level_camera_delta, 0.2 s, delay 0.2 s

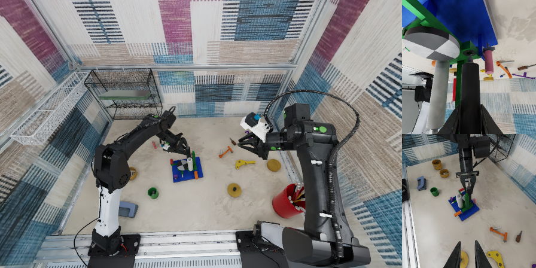R 140 445 314, -76 55 34, 42 2 91, 15. L -76 657 412, 68 70 -21, 30 0 96, 23. Camera 794, -1 78 62, 100 1 0

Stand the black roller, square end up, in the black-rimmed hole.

R500500500500500500501 L501504500499500500477
